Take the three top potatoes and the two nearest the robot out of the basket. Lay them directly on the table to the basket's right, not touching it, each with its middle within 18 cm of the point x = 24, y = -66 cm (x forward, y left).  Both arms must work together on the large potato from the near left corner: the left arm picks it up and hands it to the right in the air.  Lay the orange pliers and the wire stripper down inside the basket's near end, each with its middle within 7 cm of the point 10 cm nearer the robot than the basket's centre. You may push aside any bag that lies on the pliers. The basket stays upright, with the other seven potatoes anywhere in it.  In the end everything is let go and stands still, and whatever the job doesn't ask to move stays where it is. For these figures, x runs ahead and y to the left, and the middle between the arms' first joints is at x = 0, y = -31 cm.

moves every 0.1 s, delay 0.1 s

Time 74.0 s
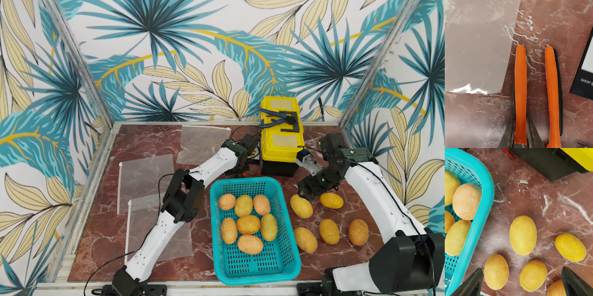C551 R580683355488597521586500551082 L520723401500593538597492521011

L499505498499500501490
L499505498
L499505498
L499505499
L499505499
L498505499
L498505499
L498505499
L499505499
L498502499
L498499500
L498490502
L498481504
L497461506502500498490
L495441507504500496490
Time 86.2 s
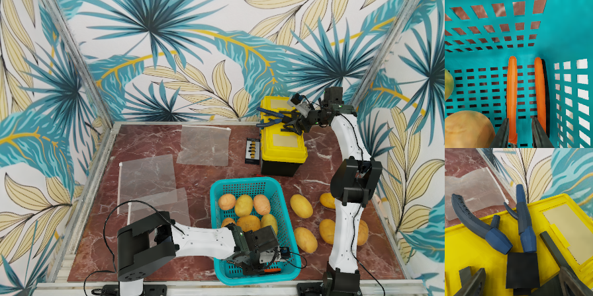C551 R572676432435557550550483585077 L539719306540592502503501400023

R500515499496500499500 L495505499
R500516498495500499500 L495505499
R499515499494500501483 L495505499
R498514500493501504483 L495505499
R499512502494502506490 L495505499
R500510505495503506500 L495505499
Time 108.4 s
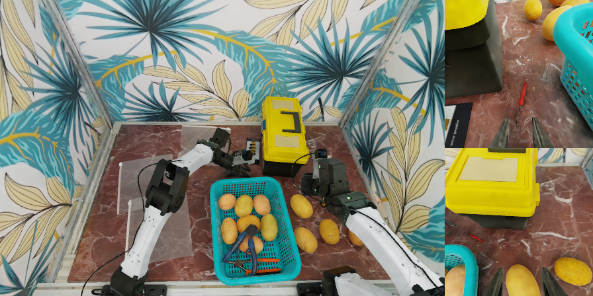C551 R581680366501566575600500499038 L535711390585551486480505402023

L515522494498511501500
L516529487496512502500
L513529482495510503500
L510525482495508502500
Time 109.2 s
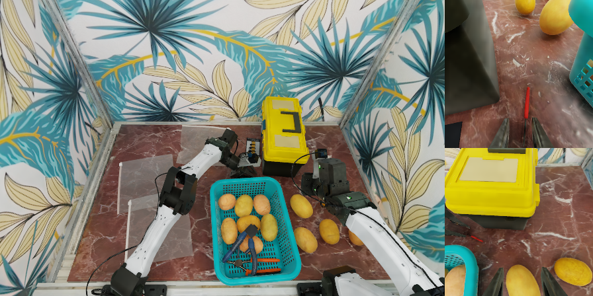C551 R581680366501566575600500499038 L541718390582552476470504405023

L505515493
L505515493
L506517493
L505518493
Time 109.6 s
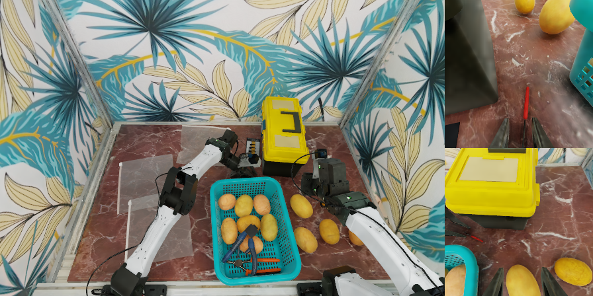C551 R581680366501566575600500499038 L542719390582552476469504405023

L505518493
L504518493
L504517493
L503516493
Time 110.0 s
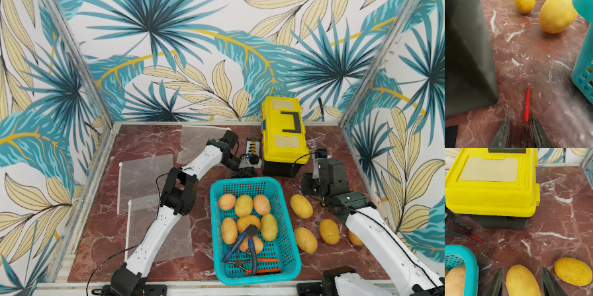C551 R581680366501566575600500499038 L542720390582552476469505405023

L503517492
L503517492498502501500
L503517492497502501500
L502514493
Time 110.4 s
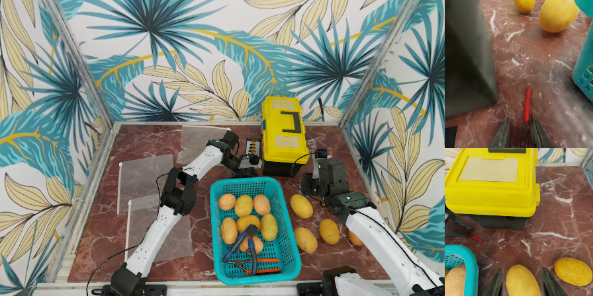C551 R581680366501566575600500499038 L543721389582552475469504405023

L501509495498501500487
L500505498500500501487
L499505499500500501492
L498505501501499503500
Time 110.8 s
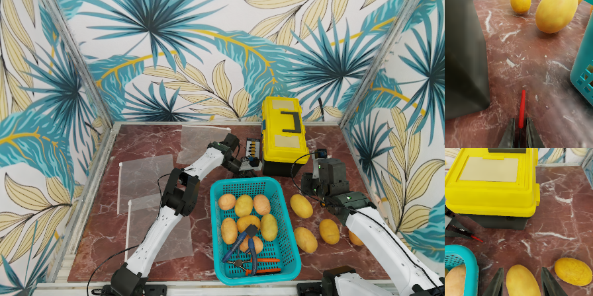C551 R581680366501566575600500499038 L544722388583549473467503406010

L498505501502499503500
L498505501502499503500
L498505501501499503491
L498504501501499504491
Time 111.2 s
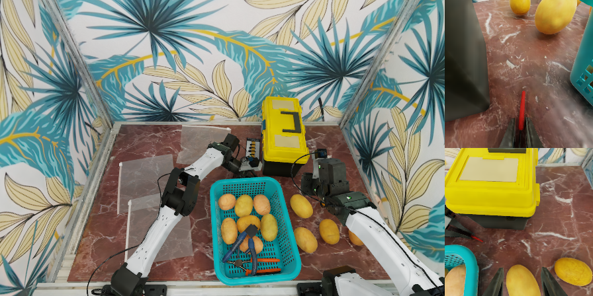C551 R581680366501566575600500499038 L544722387583548472467503406005

L498504502501499504500
L498504502501499504500
L498504502501499503500
L497504502
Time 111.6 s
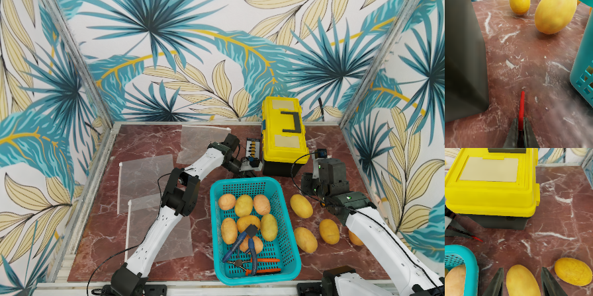C551 R581680366501566575600500499038 L544722387583549473467503406005

L497504502
L497504502
L498504502
L498504502
L498504502
L498504502
L498504502
L497503502
L497502503500498502497
L497499504500497502497
L497496506500495502497
L497493510500493501497
L497491513499490501497
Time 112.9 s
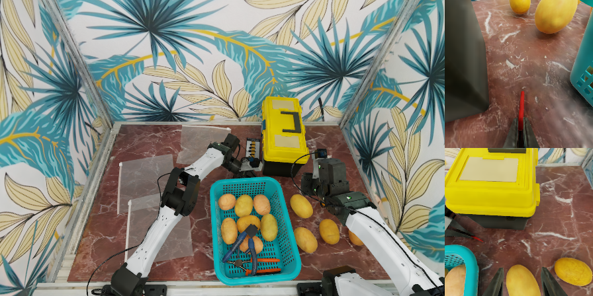C551 R581680366501566575600500499038 L544722387583549473468504405004

L497493517500488501497
L497495521500487500497
L498497522501488500497
L498500521502489500497
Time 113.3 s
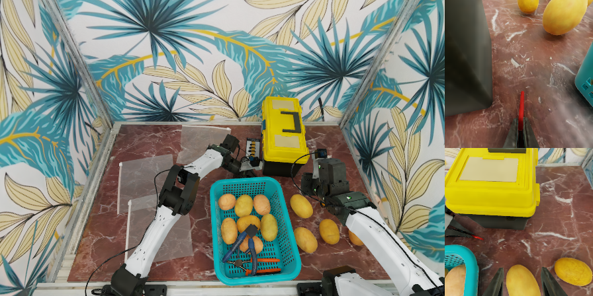C551 R581680366501566575600500499038 L544722389584549479475501403004

L497502516501491500497
L496503513500492501497
L495503512500493501497
L494503510500495502497
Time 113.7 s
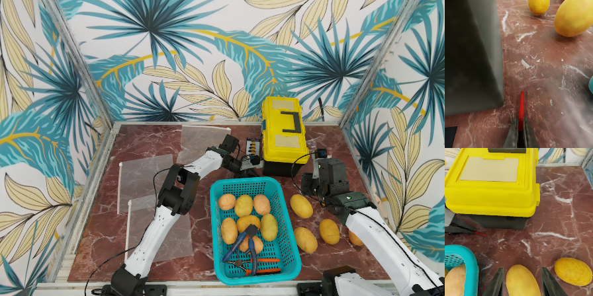C551 R581680366501566575600500499038 L545722391586548484480503402004

L493503508499496502497
L493503507499496502497
L493503507500496502515
L493503507500496502515
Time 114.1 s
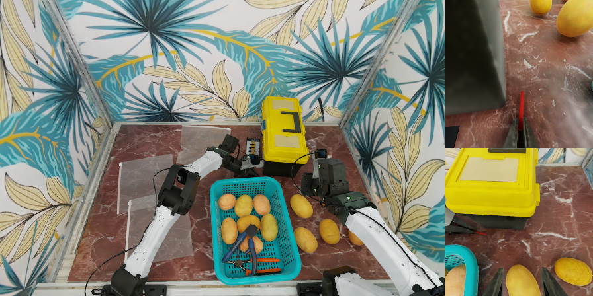C551 R581680366501566575600500499038 L545722392586548484480504402007

L493503507499496502511
L492504502496497502500
L493503502497497502500
L493503501497498502500
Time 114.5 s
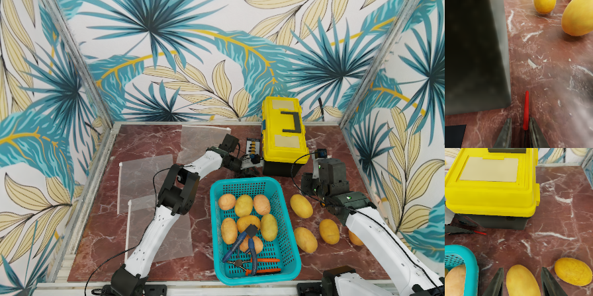C551 R581680366501566575600500499038 L545722393586549486482505402018

L493503501497498502500
L493503501498498502500
L493503501498498502500
L493503501498498502500
L493503501498498502500
L493503501497498502500
L493503501497498502500
L493503501498498502500
L491501502498498502500
L488499502497498502500
L482493502497498502500
L476487502497497503500
L463473501497495504500
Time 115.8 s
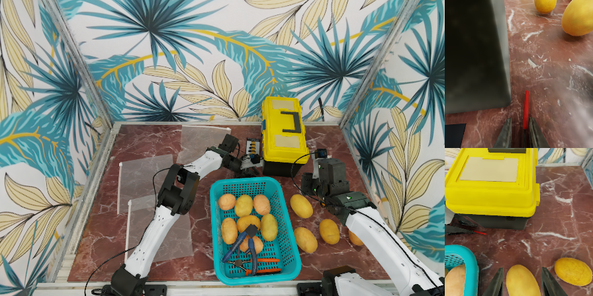C551 R581680366501566575600500499038 L545722393586549487482504402018

L454459499498494504500
L445442494500490506500
L443424489502487505500
L446409485505486505500
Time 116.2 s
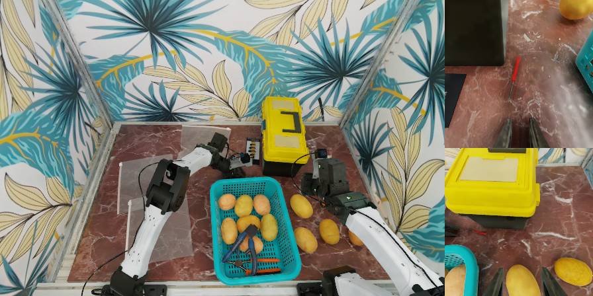C551 R581680366501566575600500499038 L528721390579561491493494400018

L450401485507484504500
L455410486505484504500
L457425484502485504500
L469446487499488502500
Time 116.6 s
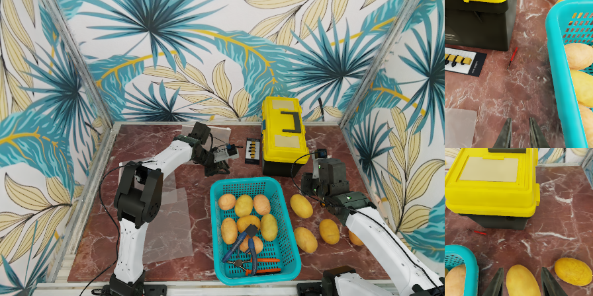C551 R581680366501566575600500499038 L511697384571570506509499400018

L478461488498492500500
L490472492499495497500
L497475495500498495500
L502473498502499493500
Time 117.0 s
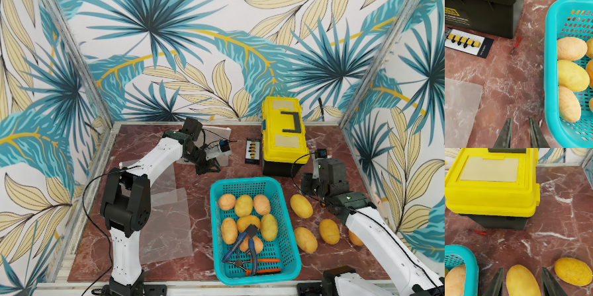C551 R581680366501566575600500499038 L503693381564577509519496402018

L504470500504500492500
L505469501504500491500
L506468501505501491500
L506470501505501491500
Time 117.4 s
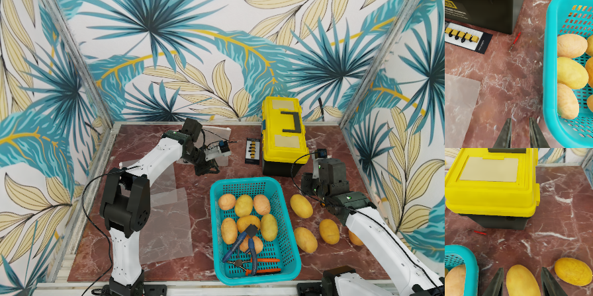C551 R581680366501566575600500499038 L502691381563577510520496402018

L507476501504502492500
L507485501502502493500
L505494502501501496500
L503498502
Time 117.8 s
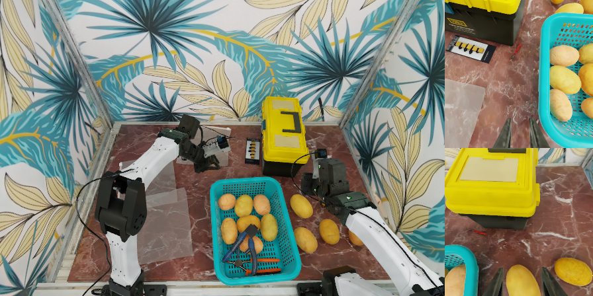C551 R581680366501566575600500499038 L504685380568572512519498402018

L502499502
hold
hold
hold
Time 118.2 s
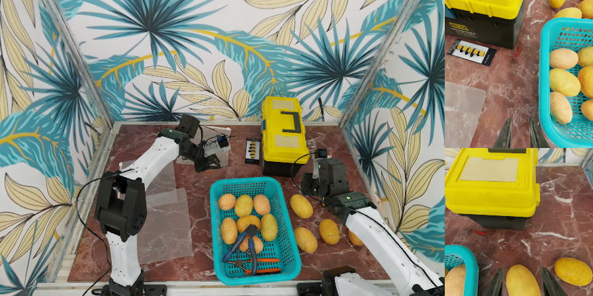C551 R581680366501566575600500499038 L504685381569571512519498402018

hold
hold
hold
hold
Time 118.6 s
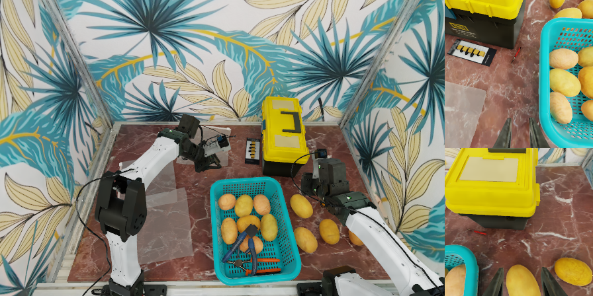C551 R581680366501566575600500499038 L504685381569571512519498402018

hold
hold
hold
hold
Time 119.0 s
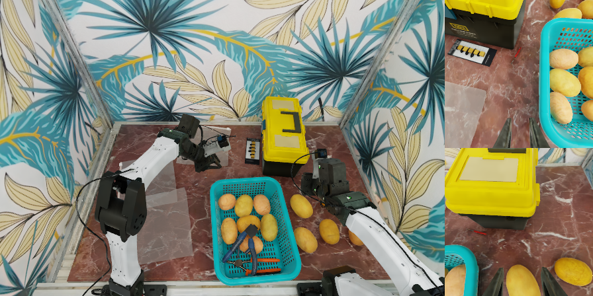C551 R581680366501566575600500499038 L504685381569571512519498402018

hold
hold
hold
hold
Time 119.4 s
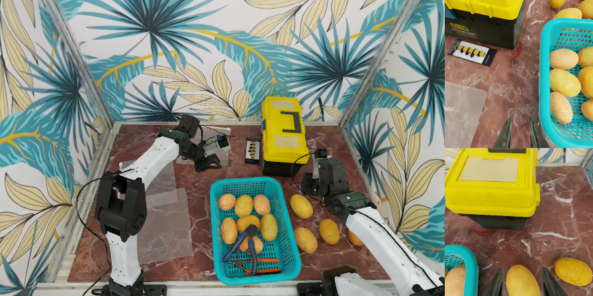C551 R581680366501566575600500499038 L504685381569571512519498402018

done
